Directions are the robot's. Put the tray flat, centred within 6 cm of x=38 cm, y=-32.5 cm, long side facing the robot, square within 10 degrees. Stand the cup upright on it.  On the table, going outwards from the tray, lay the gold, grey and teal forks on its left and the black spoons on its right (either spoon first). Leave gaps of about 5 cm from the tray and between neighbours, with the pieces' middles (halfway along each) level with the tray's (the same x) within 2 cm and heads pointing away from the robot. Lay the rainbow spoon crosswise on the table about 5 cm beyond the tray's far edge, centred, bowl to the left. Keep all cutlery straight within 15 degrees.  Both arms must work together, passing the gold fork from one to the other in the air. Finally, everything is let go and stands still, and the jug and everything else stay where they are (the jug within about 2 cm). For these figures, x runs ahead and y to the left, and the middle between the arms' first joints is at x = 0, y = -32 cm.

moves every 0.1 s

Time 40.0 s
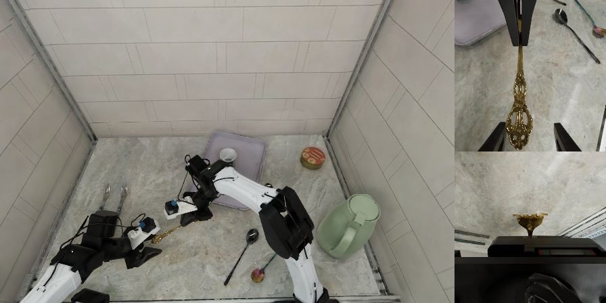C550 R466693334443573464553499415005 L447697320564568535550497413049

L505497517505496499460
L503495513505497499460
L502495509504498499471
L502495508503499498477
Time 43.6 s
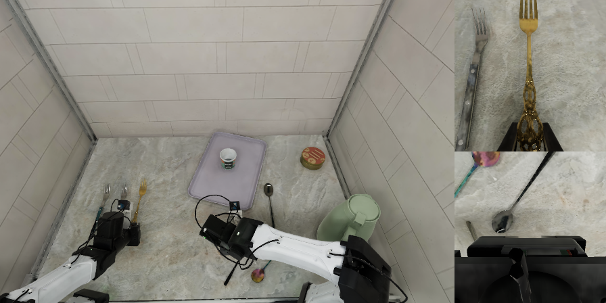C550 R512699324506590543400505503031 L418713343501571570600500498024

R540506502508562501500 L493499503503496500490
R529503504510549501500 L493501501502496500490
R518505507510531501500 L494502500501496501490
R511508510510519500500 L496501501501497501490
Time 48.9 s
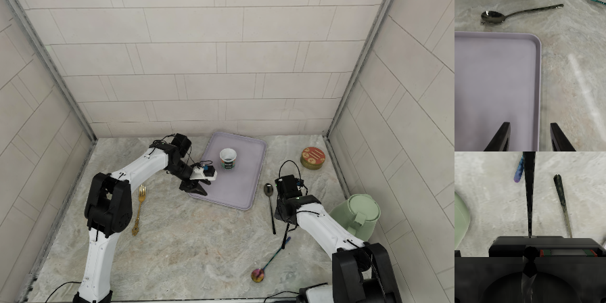C550 R561707353518590539405505531004 L483703374565575487477503403041

R522492569506460504496 L503527489493504498500
R512490561509465504496 L503518490493503497500
R497499544510473503496 L503510491494502497500
R489510532509480503496 L504506491494502497500
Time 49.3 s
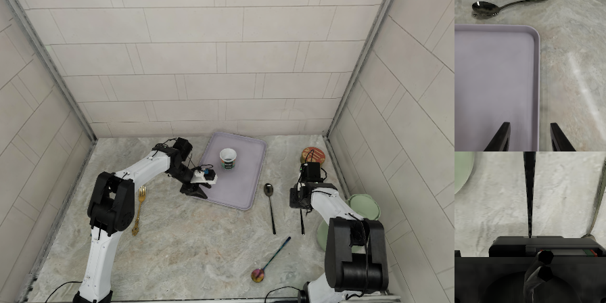C550 R570709366507590542400504508004 L484708374565575486476503403041

R487513524508486503496 L503506490494502497500
R488513519507490504496 L503506489493502497500
R489506517507492504496 L503506489493502497500
R490500517507493504496 L502506490493502498500
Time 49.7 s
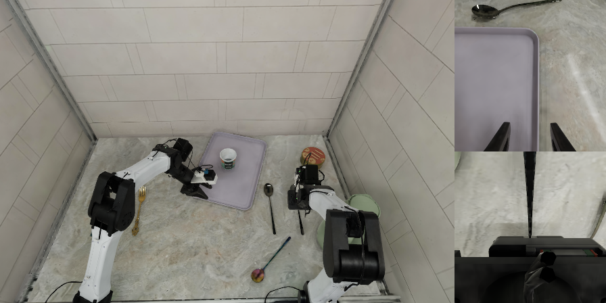C550 R569714368504590543400503502004 L484708373566573484475502403041

R490496516507494503496 L501505492495501499500
R491496514506494503496 L500502494497501500500
R491497512506495503496 L500498497
R491497512505495503496 L500498499
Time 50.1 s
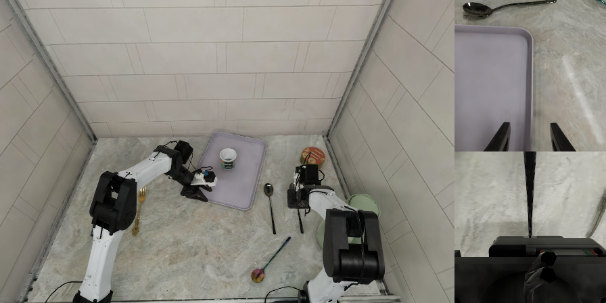C550 R569713370503589545400503501004 L484709371566572481474498403041

R492498510504496503496
R494499507503497502496
R497498504502498502496 L501498501
R498498502 L500498501
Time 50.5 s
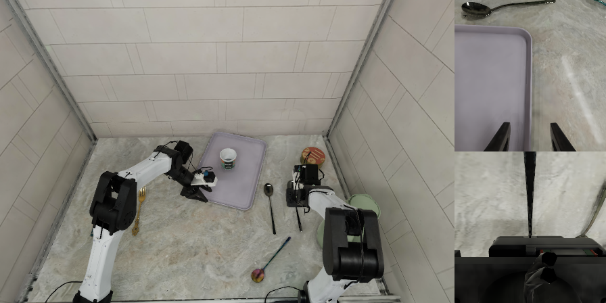C550 R567713371499588548400500498004 L484709371566572481474498403041

R499499500 L500498501
R500499500
L500498501
L500499501
L500502502
L500506502
L501515502
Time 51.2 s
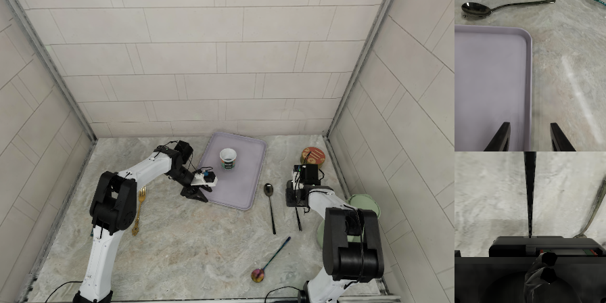C550 R567713372498588548400499497004 L484710371566572481474498403041

L501525503
L501529502
L500530501
L500525501
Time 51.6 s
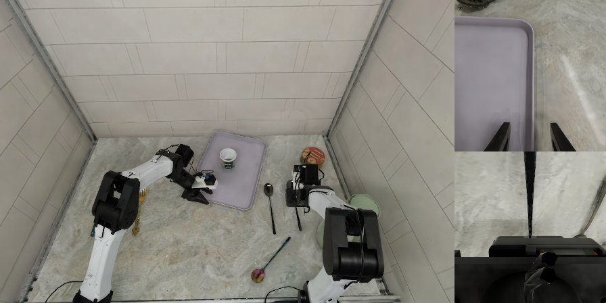C550 R567713372498588548400499497004 L485714371567572481474498403041

L500521501
L500519501
L499520500
L499521500
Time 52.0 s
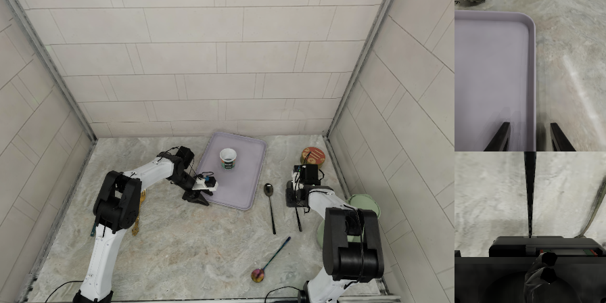C550 R567713371498588548400499497004 L485718371567572482474499403041

L499521500
L499518500499501501466
L499514499499501501466
L498513498499500501483
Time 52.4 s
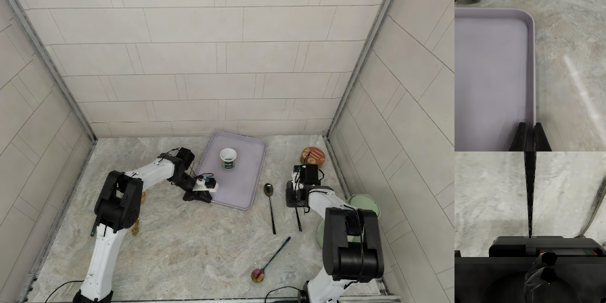C550 R567713371498588548400499497004 L485719372567572482473501404009

L498513498
L498514498
L497514498
L497513498498500502500
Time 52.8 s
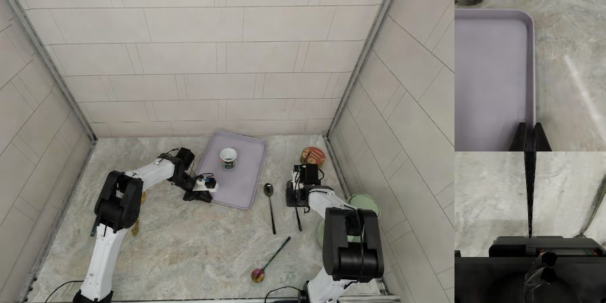C550 R567713372498588548400499497004 L485719372568571482473501404009

L497513498498500502500
L497509497498499502500
L497505497497499503500
L499498490497496503500
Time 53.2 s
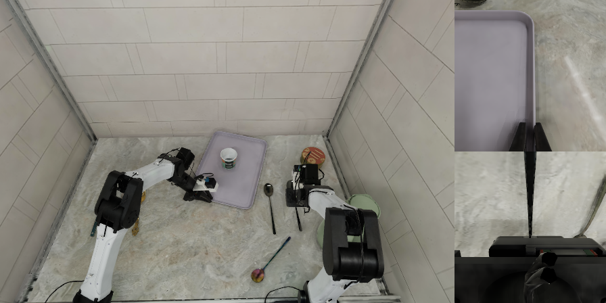C550 R567713372498588548400499497004 L486719372569570482473502404009

L501490484497493503500
L507490468497485503500
L514490456496478504500
L521491450496470504500
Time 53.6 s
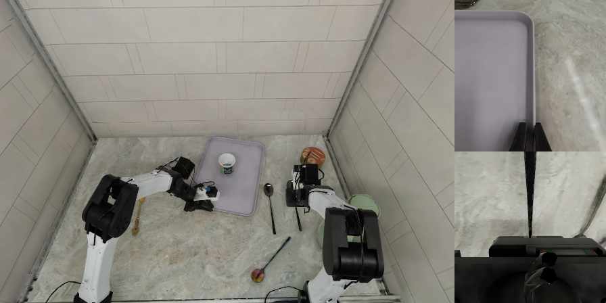C550 R567713372498588548400499497004 L488719360569571488483501402009

L527490456497464503500
L530490467499459501500
L529490475499456500500
L528489484499453499500
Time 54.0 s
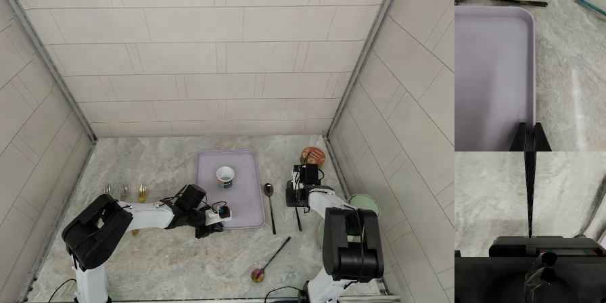C550 R567713372498588548400499497004 L499719341568573508510501401008

L526489487499452499500
L522490492499451498500
L518491494498451498500
L513491499499451498500
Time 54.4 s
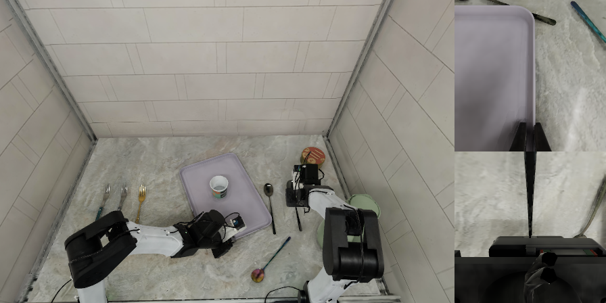C550 R567713372498588548400499497004 L509719332560574531544502410008

L511491503499451497500
L513491513500451497500
L514491521500451497500
L514491534500452497500
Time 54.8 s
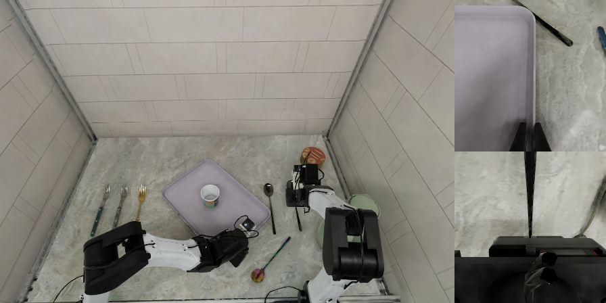C550 R567713372498588548400499497004 L517719331544574551574503433008

L513492542500453497500
L511491549501454498500
L508492553501455498500
L502494553501457499500
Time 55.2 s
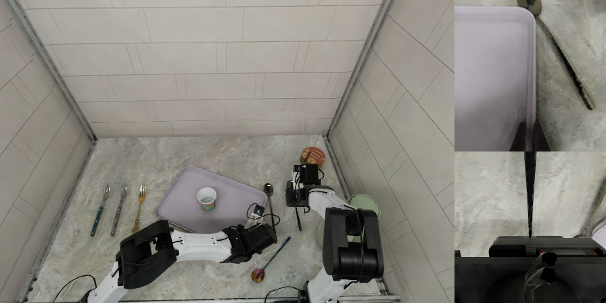C550 R567713372498588548400499497004 L527719343523573564594502465008

L496495553501459499500
L488498546501465500500
L483500537501471501500
L480501523501479502500
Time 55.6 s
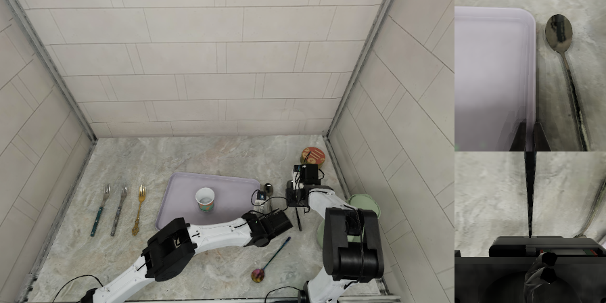C550 R567713372498588548400499497004 L530719355505572569600501493008

L481500514500485502500
L482500509500490502500
L485500508500492501500
L486500508501493501500
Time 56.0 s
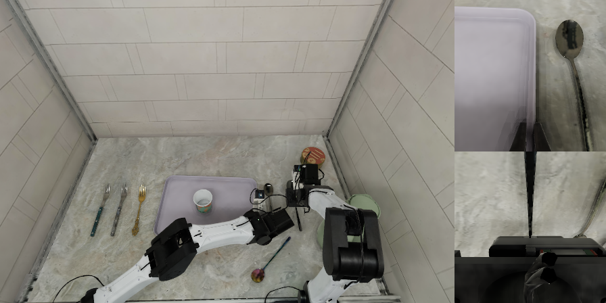C550 R567713372498588548400499497004 L529719356500572569600500499008

L487500508500494501500
L489500508500495501500
L491500507500496501500
L493500506500497501500
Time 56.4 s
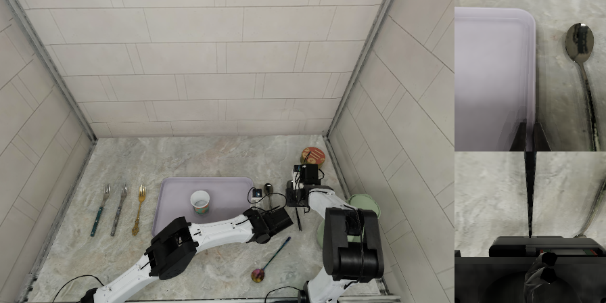C550 R567713372498588548400499497004 L527719357498572569600501502008

L496500504
hold
hold
hold
hold
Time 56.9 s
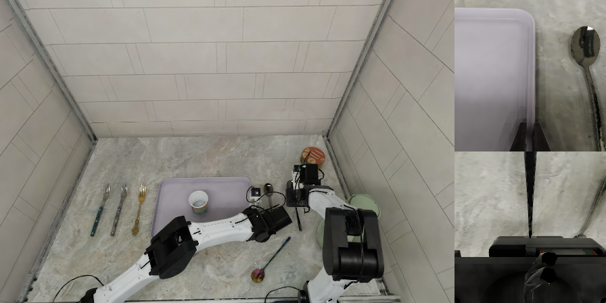C550 R567713372498588548400499497004 L526719358496572569600501504008

R500505502 L501500500501501500535
R500509504 L501500500501501500535
R499517507 L502498500501501500520
R499525508 L502498499
